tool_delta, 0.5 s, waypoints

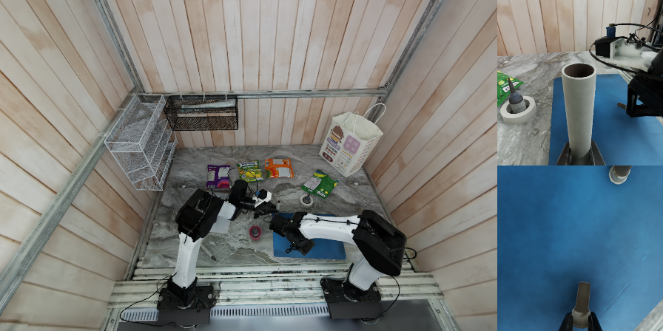R 211 875 302, 31 94 16, 62 -7 -78, 13. L 104 802 423, 98 11 -19, -19 0 -98, 13. Camera 905, -1 76 64, 100 2 0

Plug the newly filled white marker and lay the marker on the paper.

R516479432493456504487 L484505513496500499487
